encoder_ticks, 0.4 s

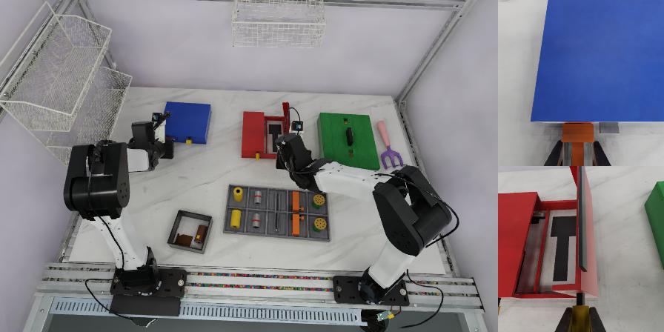R joints 38 103 57 1 27 27, 404 -87 88, 77 2 -63, 0 -100 -3, 13. L joints 7 109 50 15 6 6, 457 341 27, 72 -2 -69, -3 -100 0, 21. Camera -110 45 853, 51 0 -86, 3 -100 2
2482,3220,2699,2059,2360,2355,13,2132,3286,2613,2221,2114,2117,21

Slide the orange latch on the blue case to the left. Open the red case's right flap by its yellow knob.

2418,3215,2588,2204,2326,2298,0,2135,3292,2615,2213,2108,2110,0
